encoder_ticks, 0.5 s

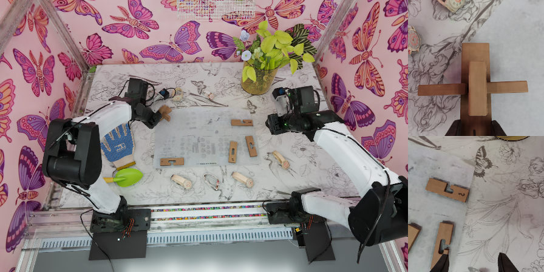R joints 10 66 48 -38 -2 -4, 295 -248 141, 54 14 -83, 25 -97 0, 45. L joints -13 97 60 -25 6 32, 384 199 66, 42 -21 -88, -68 -72 -15, 27. Camera -130 30 825, 48 -3 -88, -4 -100 1
2156,2796,2593,1618,2020,1997,45,1903,3153,2735,1760,2119,2407,27

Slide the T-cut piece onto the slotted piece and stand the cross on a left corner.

2156,2796,2593,1618,2020,1997,46,1749,3249,2890,1578,1821,2344,15
